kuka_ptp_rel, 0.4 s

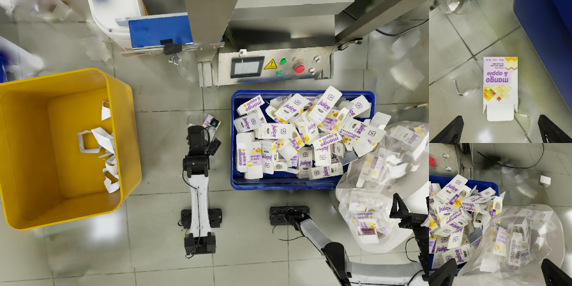R joints -66 89 123 -88 -37 -55, 218 -459 415, 75 -18 -64, -6 -98 20, 95. L joints 2 103 80 -48 13 30, 409 197 128, 34 -21 -92, -51 -86 1, 85. Camera 476 221 1063, -11 -6 -99, 0 -100 6

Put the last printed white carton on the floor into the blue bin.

L: PTP_REL {A1 -0.60, A2 1.99, A3 -2.01, A4 4.13, A5 -0.21, A6 -0.58}
L: GRIP(85.3)
